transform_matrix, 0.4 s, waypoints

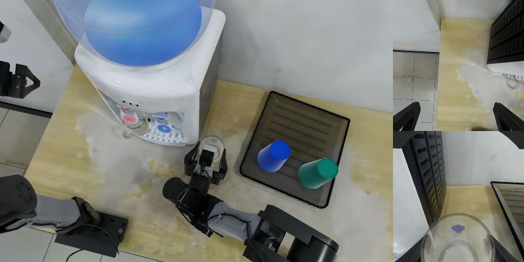R 276 20 76, 98 -9 -18, -9 -100 1, 73. L 272 485 296, 44 -1 -90, 3 -100 2, 92. Camera 58 14 806, 34 8 -94, 22 -97 0
right matrix: 0.177 -0.092 0.980 0.276 -0.004 -0.996 -0.093 0.020 0.984 0.013 -0.176 0.076; gripper: 0.073
left matrix: 0.896 0.028 0.442 0.272 0.035 -0.999 -0.008 0.485 0.442 0.023 -0.897 0.296; gripper: 0.092

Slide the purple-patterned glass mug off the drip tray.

right matrix: 0.162 -0.101 0.982 0.276 -0.017 -0.995 -0.100 0.017 0.987 -0.001 -0.163 0.066; gripper: 0.053
left matrix: 0.896 0.027 0.442 0.272 0.035 -0.999 -0.009 0.485 0.442 0.023 -0.897 0.296
